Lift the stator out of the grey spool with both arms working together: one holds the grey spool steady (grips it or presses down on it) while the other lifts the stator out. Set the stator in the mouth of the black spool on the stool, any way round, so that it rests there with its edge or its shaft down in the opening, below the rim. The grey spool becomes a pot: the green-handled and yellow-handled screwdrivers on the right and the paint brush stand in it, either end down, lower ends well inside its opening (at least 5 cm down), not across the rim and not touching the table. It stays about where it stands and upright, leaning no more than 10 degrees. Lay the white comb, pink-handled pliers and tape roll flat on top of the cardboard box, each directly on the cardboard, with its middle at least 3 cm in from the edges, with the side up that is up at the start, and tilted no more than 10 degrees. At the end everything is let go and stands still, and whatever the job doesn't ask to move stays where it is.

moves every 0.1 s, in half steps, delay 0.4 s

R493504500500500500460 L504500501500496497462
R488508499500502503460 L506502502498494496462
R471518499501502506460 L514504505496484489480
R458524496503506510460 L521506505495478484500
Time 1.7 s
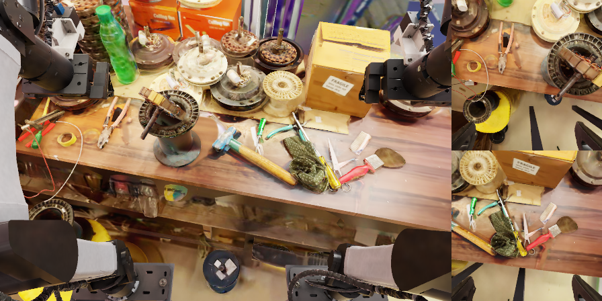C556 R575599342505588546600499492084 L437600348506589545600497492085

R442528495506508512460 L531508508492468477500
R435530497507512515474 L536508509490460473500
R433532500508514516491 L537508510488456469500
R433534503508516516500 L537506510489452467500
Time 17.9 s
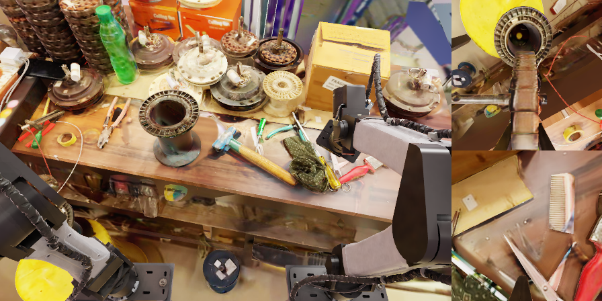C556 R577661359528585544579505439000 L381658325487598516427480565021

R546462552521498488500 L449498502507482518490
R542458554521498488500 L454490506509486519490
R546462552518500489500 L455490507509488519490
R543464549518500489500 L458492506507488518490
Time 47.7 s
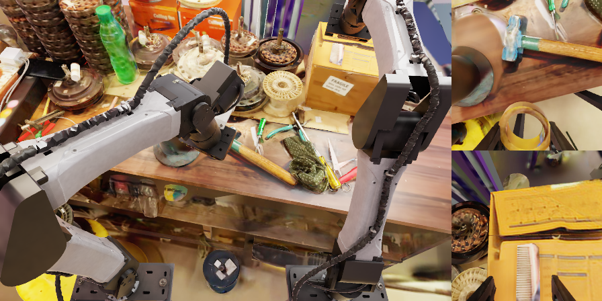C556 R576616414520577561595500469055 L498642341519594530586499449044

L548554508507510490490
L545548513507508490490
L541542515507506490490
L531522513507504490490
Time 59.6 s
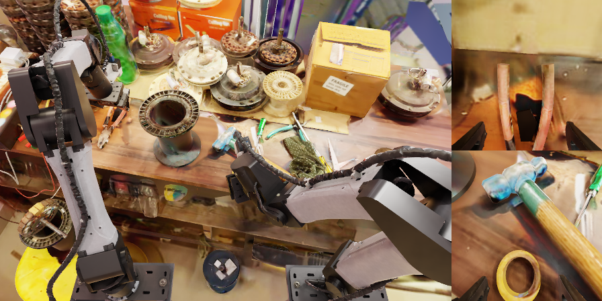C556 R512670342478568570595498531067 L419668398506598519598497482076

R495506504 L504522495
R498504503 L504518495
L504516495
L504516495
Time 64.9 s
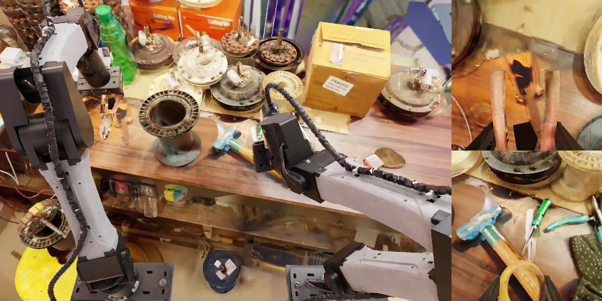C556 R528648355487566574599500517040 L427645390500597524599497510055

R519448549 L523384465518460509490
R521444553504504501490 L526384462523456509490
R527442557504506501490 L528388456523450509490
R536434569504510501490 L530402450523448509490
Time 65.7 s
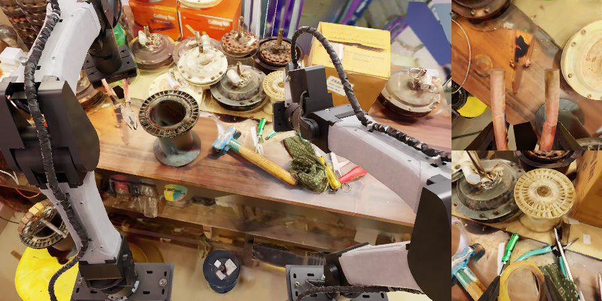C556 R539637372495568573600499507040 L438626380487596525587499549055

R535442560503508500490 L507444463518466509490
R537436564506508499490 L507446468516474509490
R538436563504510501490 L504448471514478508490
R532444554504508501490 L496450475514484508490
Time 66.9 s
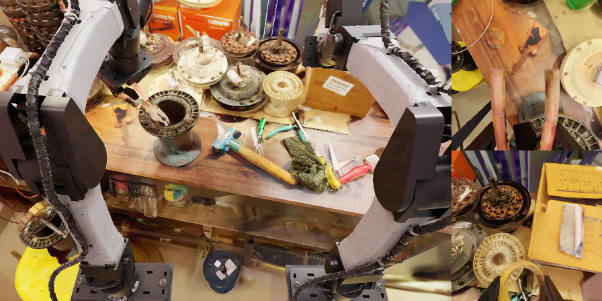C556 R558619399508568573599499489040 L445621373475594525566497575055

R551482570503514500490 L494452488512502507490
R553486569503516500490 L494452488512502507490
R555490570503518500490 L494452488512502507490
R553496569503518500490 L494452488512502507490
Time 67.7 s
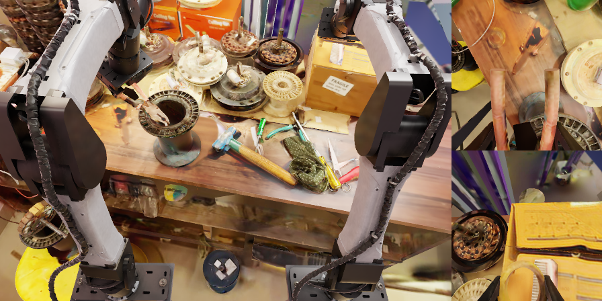C556 R573617422517567572597499478040 L445620373475593525566497575055

R520514527501508498490 L497486500
R515510521503508500490 L499488502
R513510517503506500490 L499486502
R513504519506506499490 L500486503
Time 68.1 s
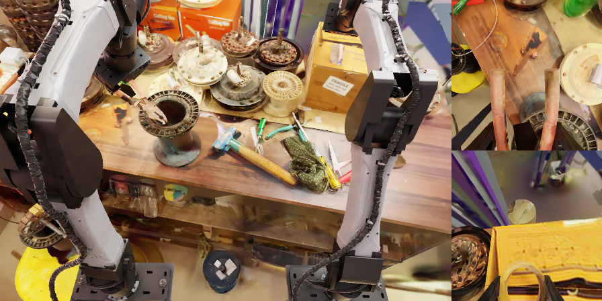C556 R579622431520568570596500473040 L444616371474592529566495575055

R513498517507506498490 L500486503
R509496514507506498490 L499486504
R509494514508506499490 L499486504
R510500517508506499490 L498486503
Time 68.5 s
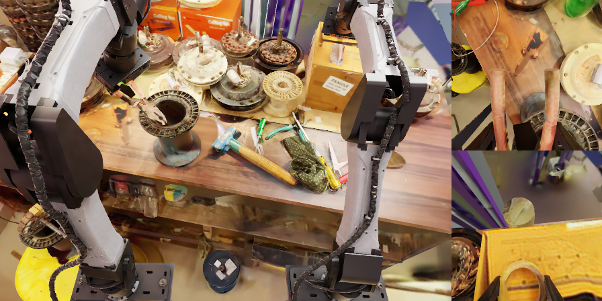C556 R580627433521569569596499472040 L444616371473592528566496575055

R510502517508504499490 L498486503
R509502514507506498490 L498486503
R508500513507506498490 L499486504
R506498512506504499490 L499486504
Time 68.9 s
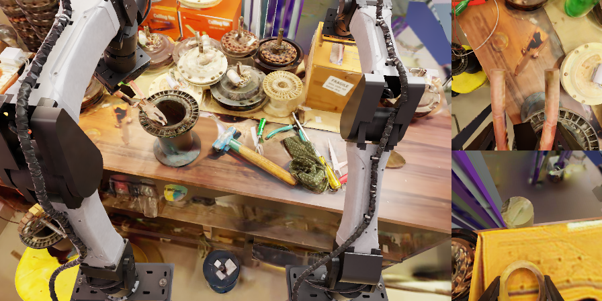C556 R580628434521569569596499472040 L444616371473592528566496575055

R507498510506504499490 L499488504
R506498509506504499490 L499490504
R506498509506504499490 L500490503
R506498509506504499490 L500490503
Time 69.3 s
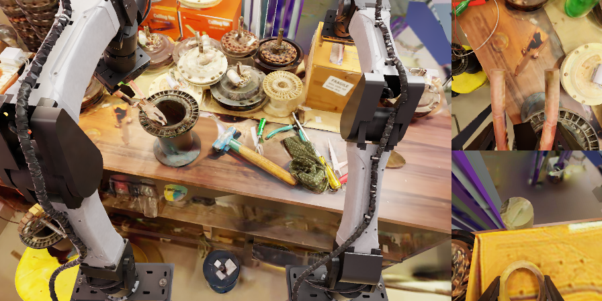C556 R581629434521569569596499471040 L444616371473592529566496575055

R506498505 L500490503
R505498504 L500490503
R504498501 L500490503
R506498499 L500490503
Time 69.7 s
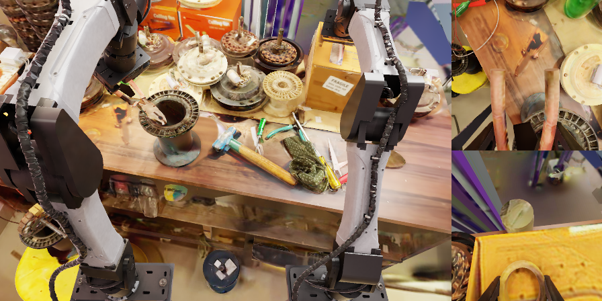C556 R581629435521567571596499471040 L444616371473592529566496575055

R506498499 L499494502
R504498498 L499496502
R504498498 L499496502
R504498498 L499496502
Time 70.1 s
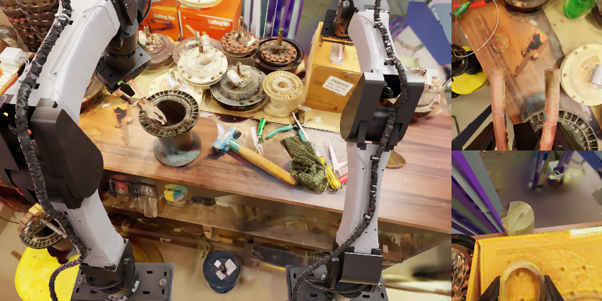C556 R581629436522567571596500471040 L444615371473592529566496575055

R504498498 L499496502
R504498498 L499496502
R504498498
R504498498
R504498498
R504498498
R504498498
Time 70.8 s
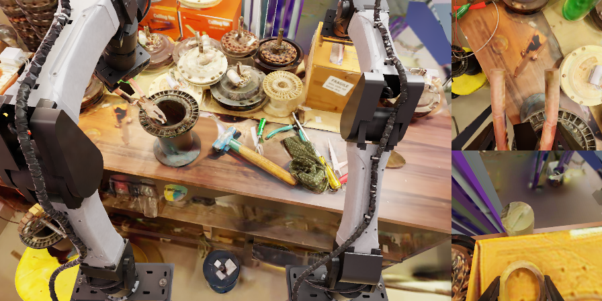C556 R581629436522567571596500471040 L444615371472591530566496575055

R504498498
R504498498
R504498498
hold
hold
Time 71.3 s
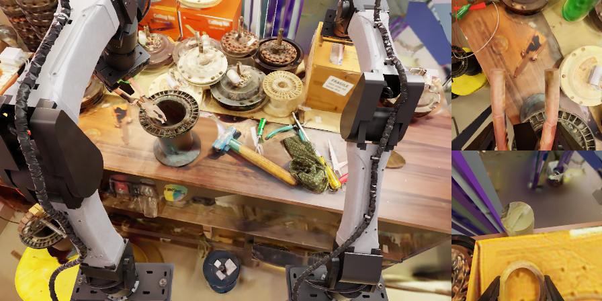C556 R581629436522567571596500471040 L444615371472591530566496575055

hold
R501498498500500500524
R500498500500500500524
R500498500500500500522
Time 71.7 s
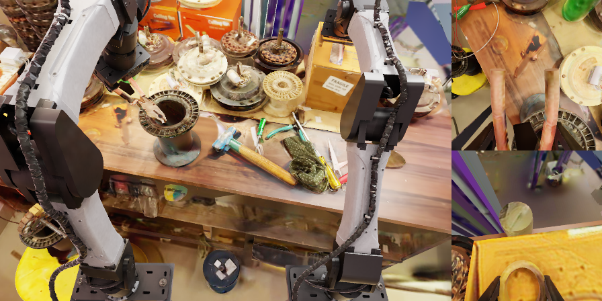C556 R581629436523567571595500470040 L444615371472591530566496575055

R494498501
R493498500
R493498500
R493498500
R493498500
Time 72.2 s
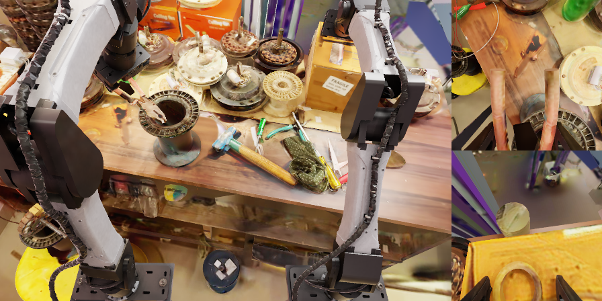C556 R582629436524566571595499469063 L444615371472591530566496575055

R493498500
R491492496
R490484493
R485466479
R479446467503496500500
R464432448504492501500
R449418440512486501500
R451414459517486500500
R434412471524480501500
R422424477527474500500
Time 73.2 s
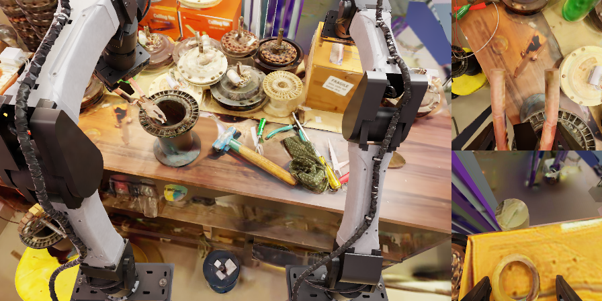C556 R582629431524569568595499468063 L444615371472591530566496575055

R418444470523472502500
R413444470524470501500
R410436474528468503500
R410436471528466503500
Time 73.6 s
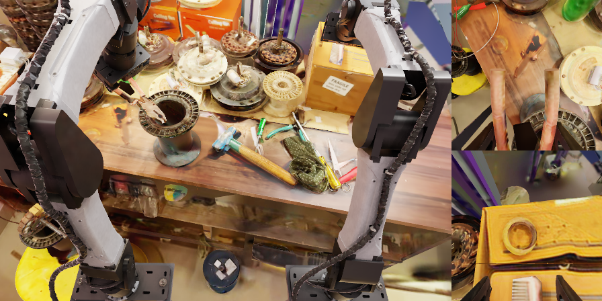C556 R577624420521569569596499472063 L444615371472591530566496575055

R407436468528466503500
R408438467528466503500
R408442467525466503500
R408442467525466503500
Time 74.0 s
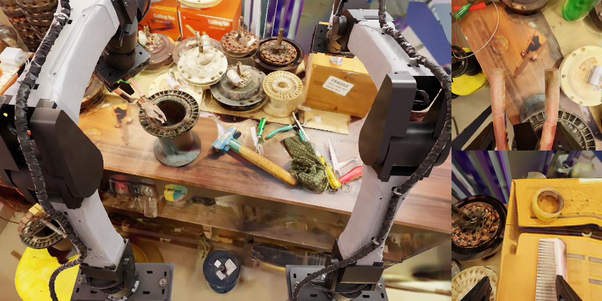C556 R565624410511568572599500484063 L444615371472591530566496575055

R407444464525466503500
R417448468524470505500
R416450466524470505500
R414450464524468505500
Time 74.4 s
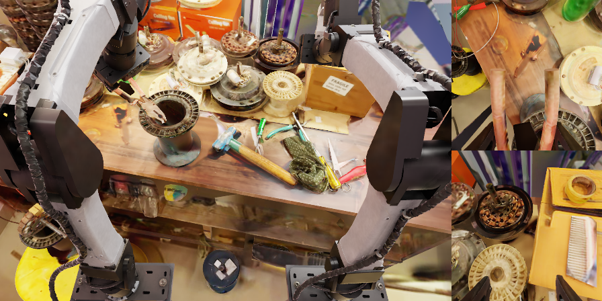C556 R555623403503566575600502495063 L444615371472591530566496575055

R431452476520474503500
R427450474522472504500
R424450471521472505500
R415458457521468505500
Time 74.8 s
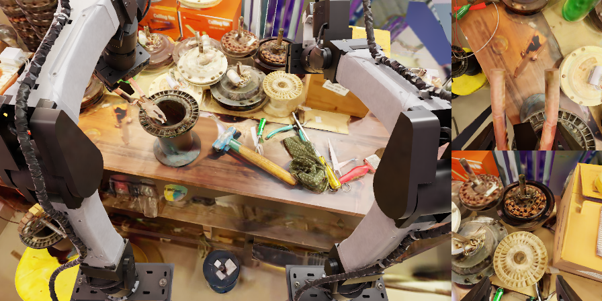C556 R544622394493563577600503507063 L444615371472591530566496575055

R407454454521466505500
R408452452521466505500
R408452452521468505500
R408454452521468508500
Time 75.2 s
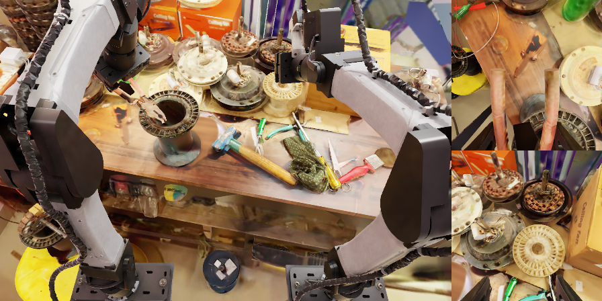C556 R535622387484561577598503518063 L444615371472591530566496575055

R410458451520468507500
R411458452520468507500
R412458450520468507500
R412458450520468510500
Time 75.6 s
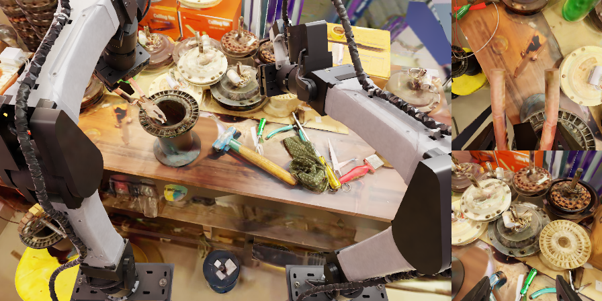C556 R525621379475559577596503529063 L444615371472591530566496575055

R414458449520470510500
R414456449520470510500
R412456448518470509500
R414456449518470509500
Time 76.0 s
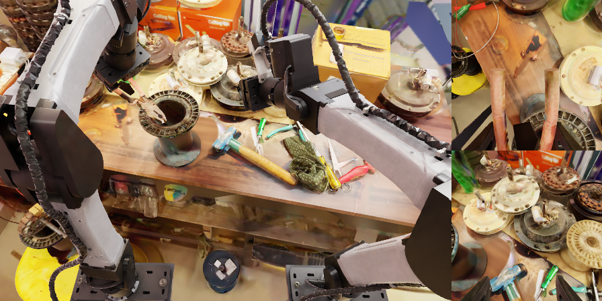C556 R514621371465557574591503541063 L444615371472591530566496575055

R416458448517472510500
R419460448517472510500
R422460447517474510500
R419458448519474511500
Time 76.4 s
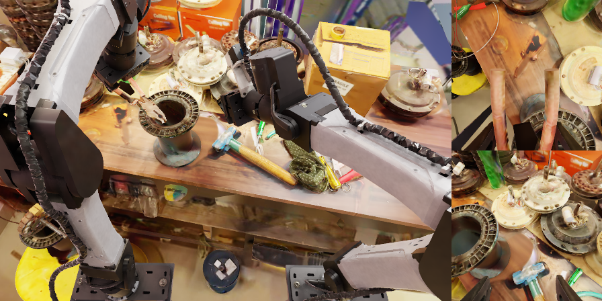C556 R500621360452554569584503555063 L444615371472591530566496575055

R420458446519474511500
R420456451519474511500
R422456455517476510500
R442458475514482511500
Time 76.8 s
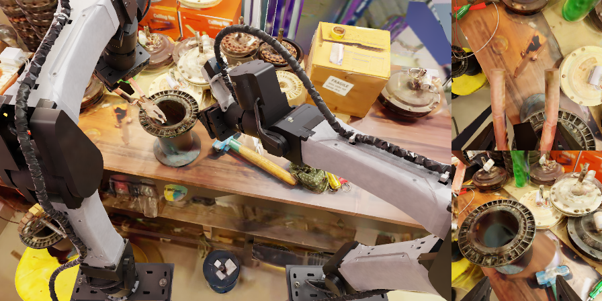C556 R490621352444553564577503564063 L444615371472591530566496575055

R442462492513486509500
R439464505513488509500
R435462507513488509500
R438454509514490511500
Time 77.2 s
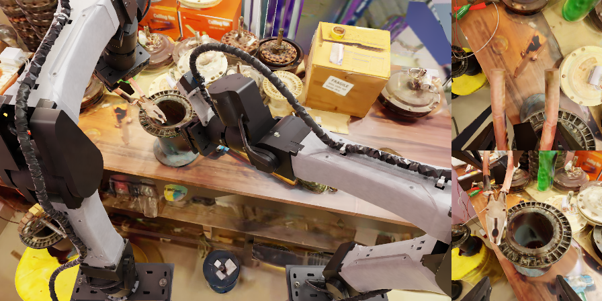C556 R480620344436550559569502573063 L444615371472591530566496575055

R447446515515492513500
R451446519515494513500
R455450517513494512500
R458454514512492511500
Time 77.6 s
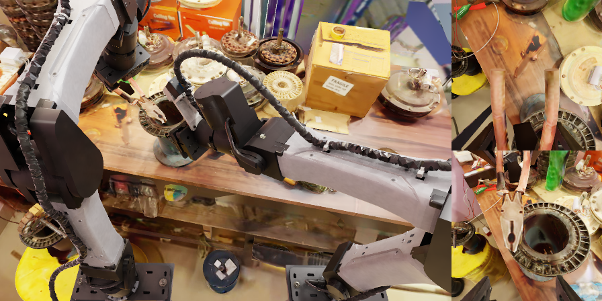C556 R475622345436551557567501574063 L444615371472591530566496575055

R461454509512492511500
R461454509512492511500
R460456510512492511500
R460456510512492511500
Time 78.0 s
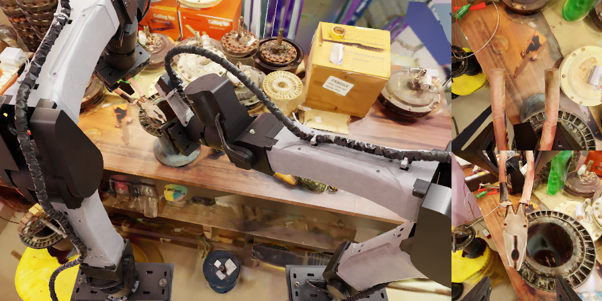C556 R472621347435550558567501574063 L444615371472591530566496575055

R464456508512492511500
R469456505512492511500
R470454503512492511500
R472454501512492511500
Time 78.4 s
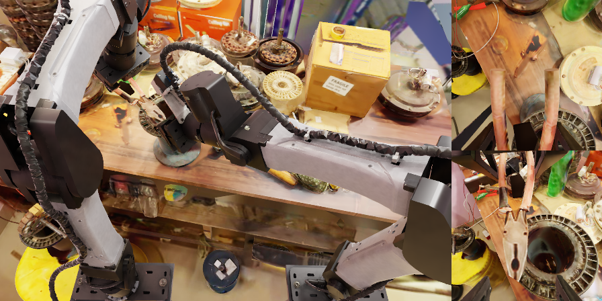C556 R470621348435550558567501574063 L444615371472591530566496575055

R472454501512492511500
R472456501512492511500
R472456501512492511500
R472456501512492511500
R472456501512492511500
R472456501512492511500
R474462501510494510500
R483476500505494506500
R491490498
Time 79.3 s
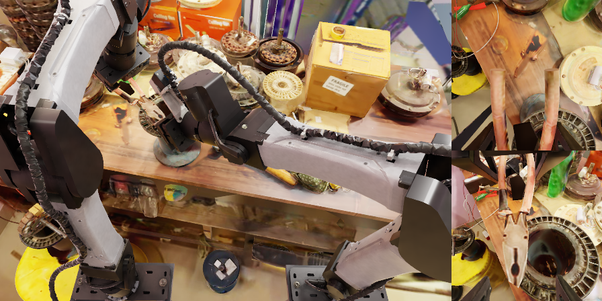C556 R470620349435549558567500574063 L444615371472591530566496575055

R496500499
R497500498
R497502498
hold
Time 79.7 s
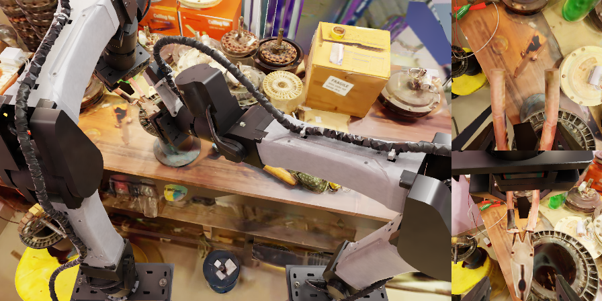C556 R467615349432544559566500576063 L444615371472591530566496575055

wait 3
R494502501500500500494
R491502506500500500494
R483506513
R479508519502502501500
R479512519
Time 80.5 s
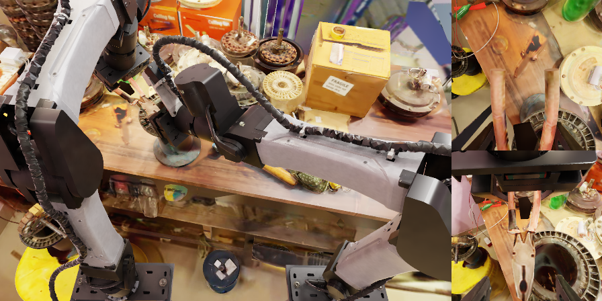C556 R467616349432544558565500576061 L444615371472591530566496575055

R480510517
R484506515503502502500
R486500512
R487500511
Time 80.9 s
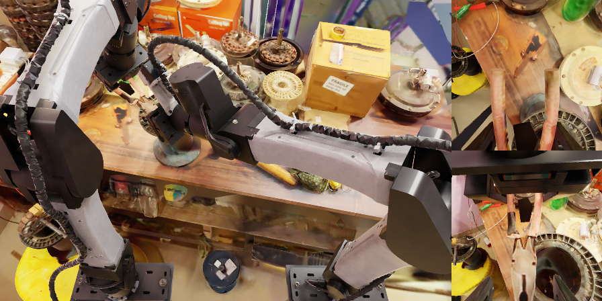C556 R464618352432544558565500576058 L444615371472591530566496575055

R487500511
R490502510
R491502508
R494502505
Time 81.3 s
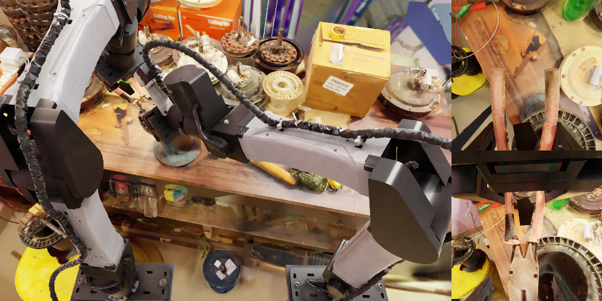C556 R461620354432544558565500576058 L444615371472591530566496575055

R496500505
R498498503
hold
hold
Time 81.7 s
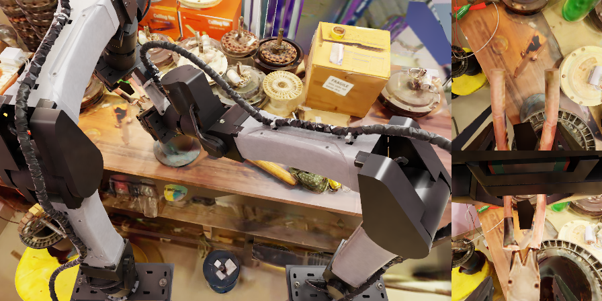C556 R460621354432544559565500576058 L444615371472591530566496575055

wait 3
R502500501503500500460
R502500501503500500460
R502500501501500498461
R500500500500500500472
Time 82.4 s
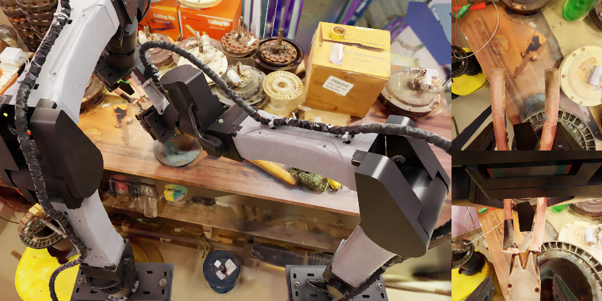C556 R460621355431543559565500576058 L444615371472591530566496575055

R500500500500500500472
R500500500500500500471
hold
hold
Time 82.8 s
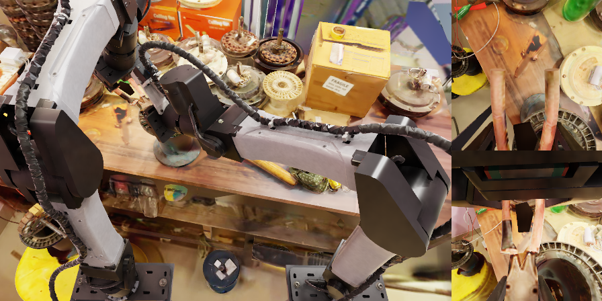C556 R460620355432543559565499576029 L444615371472591530566496575055

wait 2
R497492500502500501490 L500502500500500500524
R497486500505500504490 L500504500498502499524
R496478502505500506490 L500504500498502499521
R494460505509500512490 L502506497
R494446508511500516490 L504502495
R492438507514500518490 L504496495500502500500
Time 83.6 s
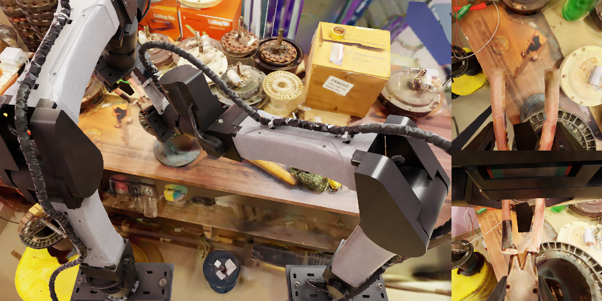C556 R460622355433545559565499576029 L444615371472591530566495575078

R492438507513500517490 L503476492504502501500
R492438507513500517490 L502460491507502500500
R494438508513500517490 L501446488512500501500
R494438508513500517490 L499442482513500502500
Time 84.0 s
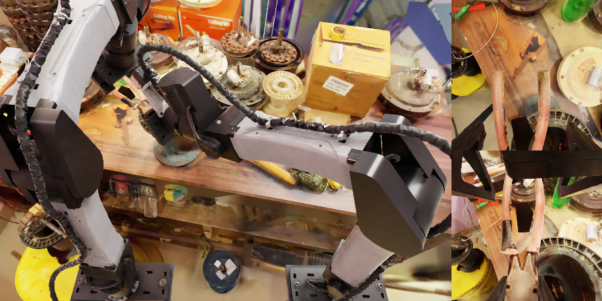C556 R460623355433545558565499576029 L444614372472591531566495575078

R498440503513500517490 L496454475509500502500
R504440498513500517490 L493466475506500502500
R526440495513502517490 L492478477
R547440490513504517490 L491484478500500503500
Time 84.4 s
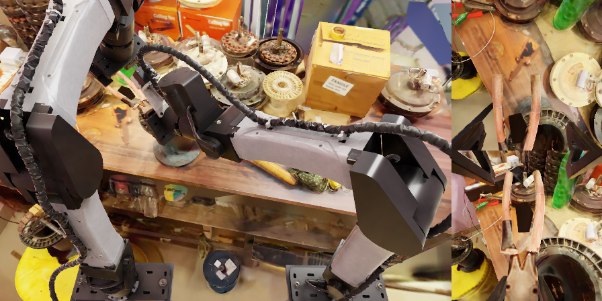C556 R460623355433545558565499576029 L444607373473588538566488574078

R573438499511510516490 L493488480500502503500
R586430511513516517490 L497490480502504504500
R579430521513516517490 L499494482
R583440526509520514490 L509506484498508506500
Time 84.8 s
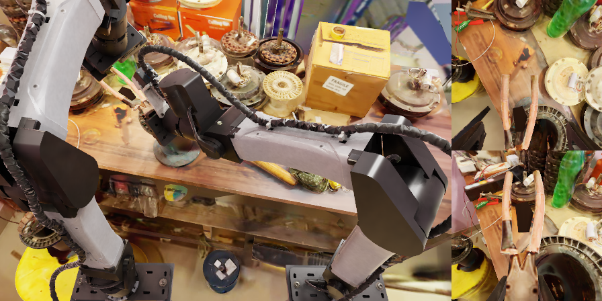C556 R462624353433547558565499576029 L444601371473586543566485574078

R585452530506520512490 L518518489495510506500
R591462532503522510490 L527524490494514508500
R598462535503524510490 L536526492494516508500
R595460533503524510490 L543528492494520511500
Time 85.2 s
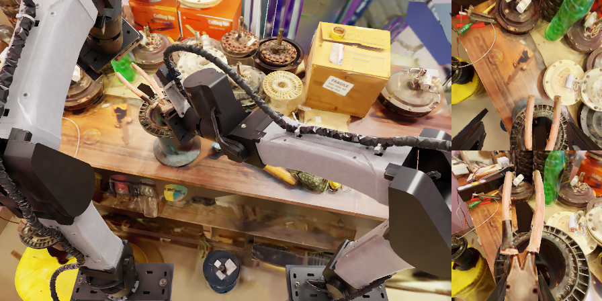C556 R473620355436544563570499571029 L443598369472584546566482573078

R592460530504524511490 L548530493494520511500
R590460529504524511490 L548532493496522512500
R593462529504524511490 L546532494496520512500
R591464528503524510490 L545530493496520512500
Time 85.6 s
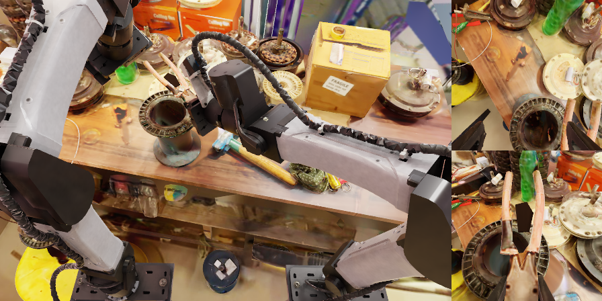C556 R488620362446546571579499561029 L451602367474585546572485567078

R594464527503524510490 L546530494496520512500
R593464526503522510490 L546532494495522514500
R588464525506522509490 L545534493495522514500
R588462525506522509490 L548534493495522514500
